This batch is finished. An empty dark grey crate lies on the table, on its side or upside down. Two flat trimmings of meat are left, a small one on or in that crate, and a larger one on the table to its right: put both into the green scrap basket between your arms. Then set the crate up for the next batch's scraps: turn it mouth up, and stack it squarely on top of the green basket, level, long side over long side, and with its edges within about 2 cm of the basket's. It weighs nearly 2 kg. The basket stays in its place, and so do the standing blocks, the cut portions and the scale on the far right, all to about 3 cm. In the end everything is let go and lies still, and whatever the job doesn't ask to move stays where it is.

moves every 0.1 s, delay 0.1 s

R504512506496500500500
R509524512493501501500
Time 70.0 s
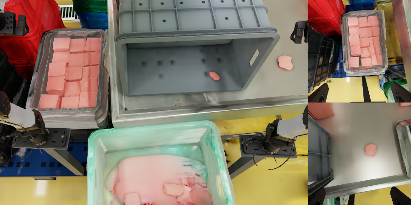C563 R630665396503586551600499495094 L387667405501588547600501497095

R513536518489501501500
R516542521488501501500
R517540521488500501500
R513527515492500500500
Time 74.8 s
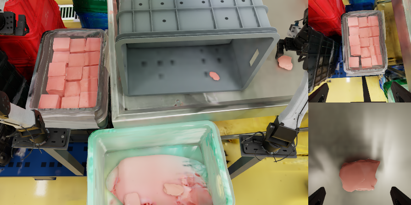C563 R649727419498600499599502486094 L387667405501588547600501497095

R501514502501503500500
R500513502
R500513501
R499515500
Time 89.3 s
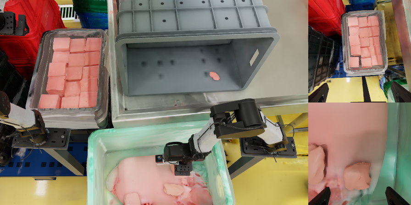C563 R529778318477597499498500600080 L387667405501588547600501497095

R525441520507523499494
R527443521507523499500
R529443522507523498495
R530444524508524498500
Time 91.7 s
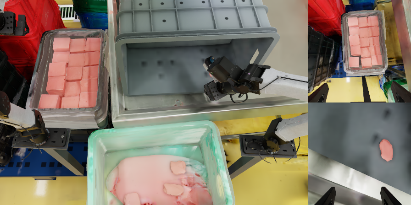C563 R561717378481588544587494549066 L387667405501588547600501497095

R503495538504508505500
R501494536504507505500
R494493526504503504500
R494494523503502504500
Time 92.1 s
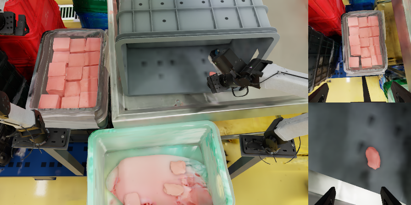C563 R565717386483587546591496541066 L387667405501588547600501497095

R495494521503502504500
R498494521503503504500
R497494520503502504500
R495495519503502504500
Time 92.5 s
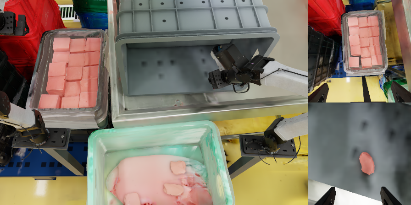C563 R567717390483587547593498538066 L387667405501588547600501497095

R495495518504501504500
R495495518504501504500
R496495518503502503500
R496496515503501502500
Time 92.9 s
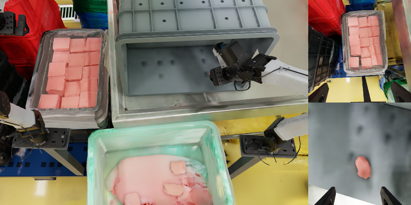C563 R568716392482586548593500536066 L387667405501588547600501497095

R494497513503501502500
R492497511503500502500
R492497511503500502500
R493497510
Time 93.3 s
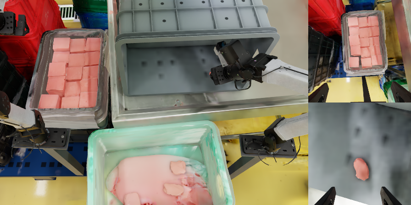C563 R568716393481585548594501535066 L387667405501588547600501497095

R494497510
R495497509
R496496507
R497497505
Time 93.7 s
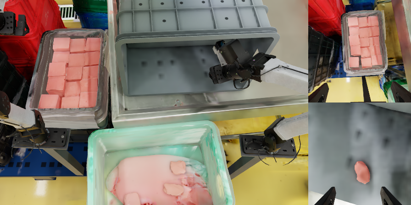C563 R567716395481585549594501535066 L387667405501588547600501497095

R499498502
hold
hold
hold
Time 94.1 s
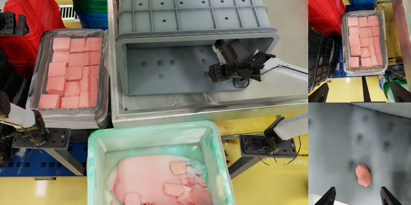C563 R566715396480584550594502535066 L387667405501588547600501497095

R503510504498500498495
R505518507496500498495
R505523509495500498500
R503519506496499499500
R499516503
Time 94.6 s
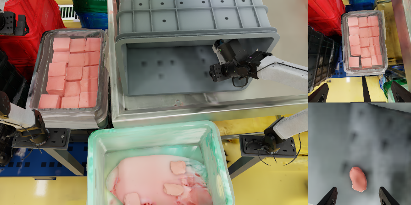C563 R568720399483586548594500533061 L387667405501588547600501497095

R498514501
R498515499
R500515497
R501516496
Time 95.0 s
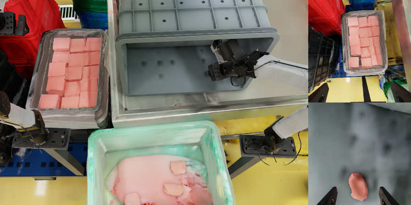C563 R567722401482586548594500534061 L387667405501588547600501497095

R502517496
R502518496
R502518496497500500500
R502515495
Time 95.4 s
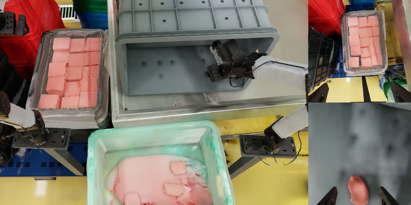C563 R567725401482586548594500534061 L387667405501588547600501497095

R502511495
R502509494497499500494
R502509493497499499494
R503509493497499499488
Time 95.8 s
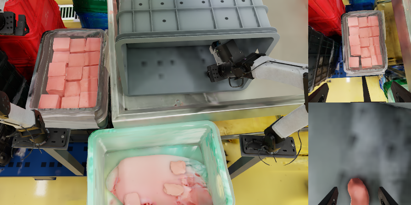C563 R567726402482586548594501534058 L387667405501588547600501497095

R503509493497500499488
R502509493497500499488
R502506495498500499488
R501503497499500500488
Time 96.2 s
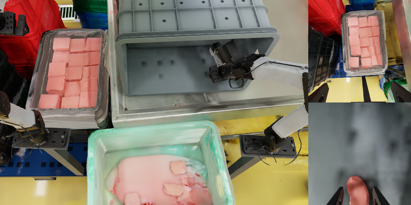C563 R568727401482587547594501535041 L387667405501588547600501497095

R500501498500500500488
R500500499500500500488
R500500499500500500488
R501500500500500500488
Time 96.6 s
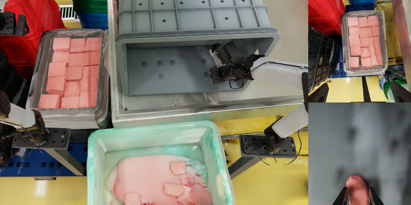C563 R568728400482587546594501535032 L387667405501588547600501497095

R501500499500500500488
R501500499500500500504
hold
hold
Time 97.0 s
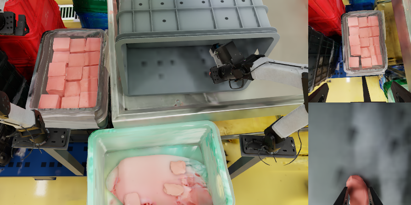C563 R568728400482587546594501535030 L387667405501588547600501497095

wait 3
R500492499
R500484499
R500474500
R499465502
R490463501507499501500
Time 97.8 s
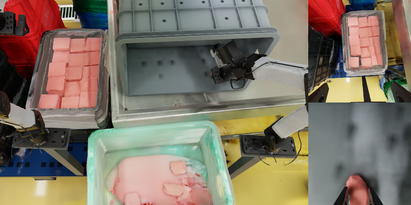C563 R569726399483588544594500535031 L387667405501588547600501497095

R483467495512498500500
R476476483512496498500
R474481477511495497500
R476485475510495497500
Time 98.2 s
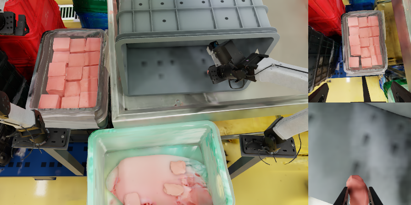C563 R562718395480584550591497541031 L387667405501588547600501497095

R486488484508498497500
R488491482504497497500
R487494478500495496500
R483495470497492495500
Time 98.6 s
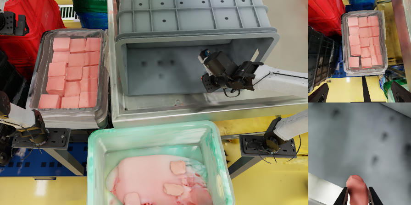C563 R555717386478583551587492549031 L387667405501588547600501497095

R480493465496490495500
R480491465497490496500
R480493464496490496500
R486495474497494497500
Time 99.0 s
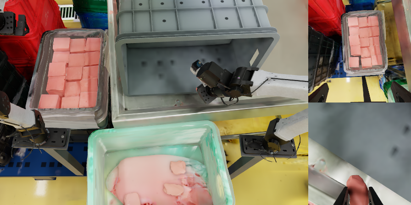C563 R549717374476586544578490561031 L387667405501588547600501497095

R486494474498494498500
R485494470498493499500
R480493463498490499500
R483492472499493500500
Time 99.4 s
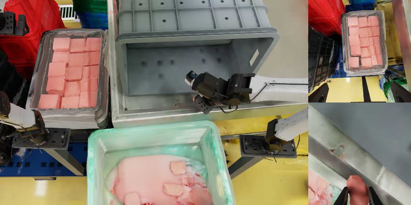C563 R545717363474589539571490570031 L387667405501588547600501497095

R482495473499493499500
R482499470499492499500
R478502463499490498500
R482500472500493499500
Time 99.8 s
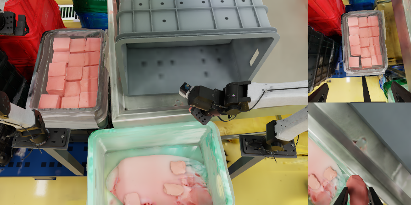C563 R541717352472590534562490578031 L387667405501588547600501497095

R480504476499493499500
R479510476498493498500
R475516471498491497500
R476512475498492499500
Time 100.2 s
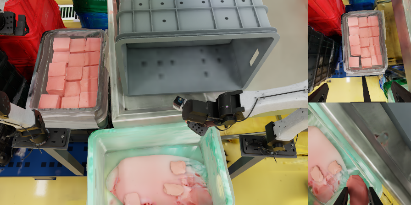C563 R537721343474592530553488584031 L387667405501588547600501497095

R474514479498493500500
R472517480497493500500
R468524477497490499500
R473519480497491500500
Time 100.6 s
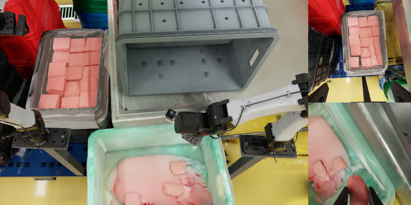C563 R533729336476594525545488589031 L387667405501588547600501497095

R473520482498491501500
R472522482498491502500
R469530480498489501500
R474524483498491501500
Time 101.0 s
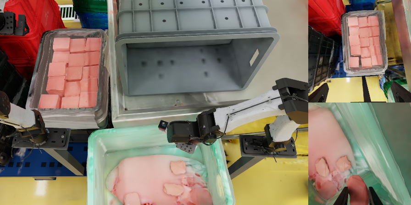C563 R529738330478595520537489592031 L387667405501588547600501497095

R473524484498491502500
R471525484498490504500
R469533482498489503500
R475527485499490502500
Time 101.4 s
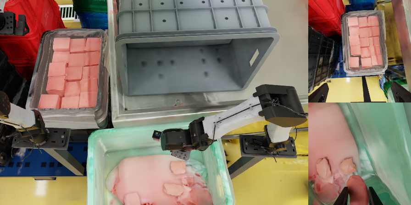C563 R524748326479596516529490595031 L387667405501588547600501497095

R474527486498490503500
R471528486498490503500
R469535484498489503500
R475529486498490502500
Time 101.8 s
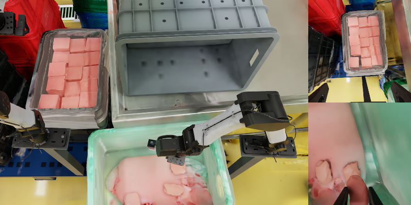C563 R520759323479597513521492597031 L387667405501588547600501497095

R476529486498490502500
R473530487497489502500
R470537486497488501500
R477532488497490500500
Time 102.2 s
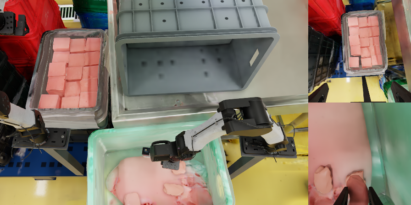C563 R515769319479597509512494599031 L387667405501588547600501497095

R480533490497490500500
R479532491497490500500
R477534491497490501500
R481532492497490500500
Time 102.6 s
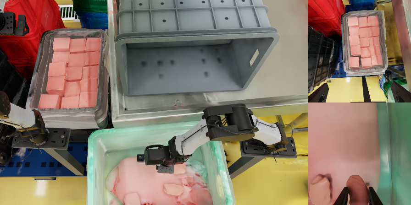C563 R510779317480598504503496600031 L387667405501588547600501497095

R487522494498492500500
R487518496498494501500
R488516497498495501500
R488518498498495501500
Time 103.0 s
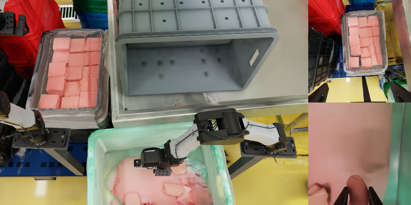C563 R507786315480598501496498600031 L387667405501588547600501497095

R491518499498496500500
R492516500498496500500
R492515500499496500500
R492514499499496500500
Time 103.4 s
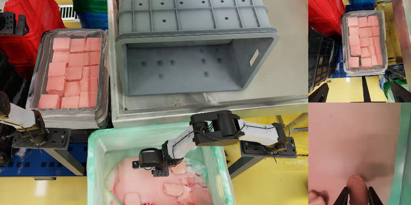C563 R506790315480598499493500600031 L387667405501588547600501497095

R492515499499497500500
R494513499499497500500
R495511500
R496508500
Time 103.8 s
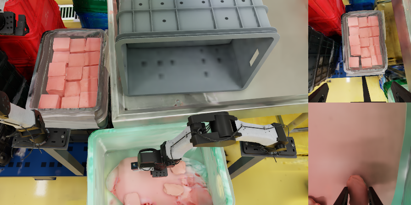C563 R505792314480598498491500600031 L387667405501588547600501497095

R496507500499499500524
R496507500499499500524
R496507500499499500516
R498506501
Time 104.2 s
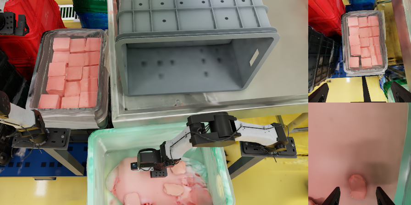C563 R504793314480598497490501600053 L387667405501588547600501497095

R500504501
hold
hold
hold
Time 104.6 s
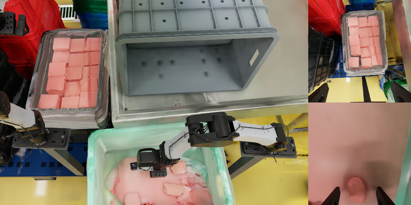C563 R504794315480598497490501599053 L387667405501588547600501497095

hold
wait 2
R508489501500501501500 L508500497503501499500
R516478503501502501500 L516500495505502499500
R524466505501503502500 L521500493507503499500
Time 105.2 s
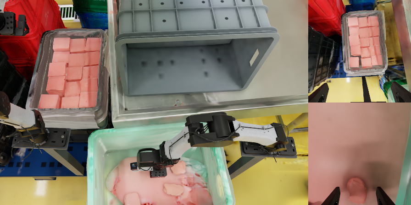C563 R506794315481598497489501599053 L388667404501588547600501496095

R519451506501504505500 L523498493509503499500
R510443507501504509500 L520498496509501498500
R500455505501504509500 L512499500507499499500
R505461507501505508500 L513498501507499499500
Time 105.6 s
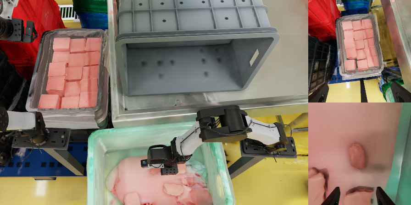C563 R515785316482598497490501599053 L395667400505584553600500491095

R513463509501506506500 L516499500508500499500
R523458512501506505500 L521499497509501498500
R512462510502505506500 L514498498508500498500
R510461510502505507500 L514496499509499498500
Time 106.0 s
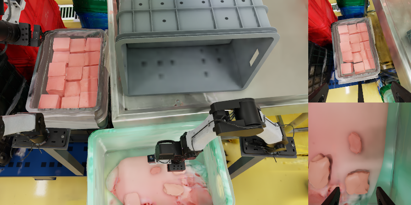C563 R521776318478598497493502600053 L402668399509581558599498487095

R515462511502505506500 L515498500509500498500
R525459513502506505500 L521500498510501498500
R516465512502506505500 L514498500509500498500
R516466512501505505500 L513496500509499498500
